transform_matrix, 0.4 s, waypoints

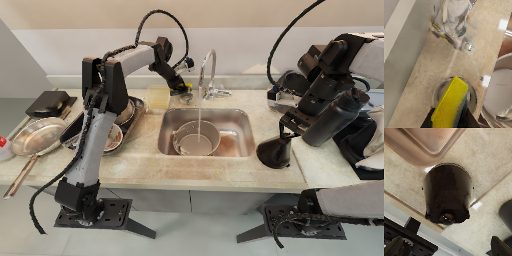R 227 -296 330, 1 2 -100, 66 -75 -1, 92. L 538 71 251, 23 -53 -82, -93 -37 -2, 30. Camera -85 -5 718, 62 4 -78, 4 -100 -2
right matrix: 0.748 0.664 0.014 0.227 0.663 -0.748 0.022 -0.296 0.025 -0.008 -1.000 0.330; gripper: 0.092
left matrix: 0.289 -0.930 0.228 0.538 -0.763 -0.368 -0.532 0.071 0.578 -0.020 -0.816 0.251; gripper: 0.030

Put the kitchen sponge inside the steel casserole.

right matrix: 0.748 0.664 0.015 0.228 0.663 -0.748 0.023 -0.295 0.026 -0.007 -1.000 0.330; gripper: 0.093
left matrix: 0.305 -0.899 0.315 0.408 -0.712 -0.435 -0.552 0.073 0.633 -0.056 -0.772 0.273; gripper: 0.000
